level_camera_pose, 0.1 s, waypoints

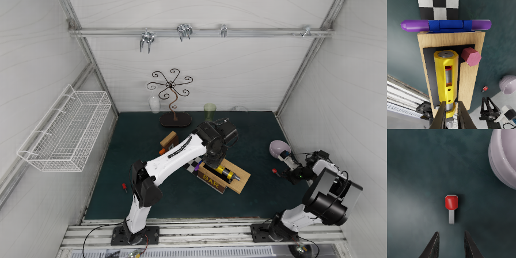R 485 833 402, -24 90 37, 84 0 55, 30. L 109 669 380, 21 96 17, 58 -27 77, 14. Camera 887, 1 76 65, 100 -1 0
R621708351476590537584500555030 L527667345521596517558473577014

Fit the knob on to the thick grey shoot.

R620713352476590537584500555030 L526660352535592517560464572038
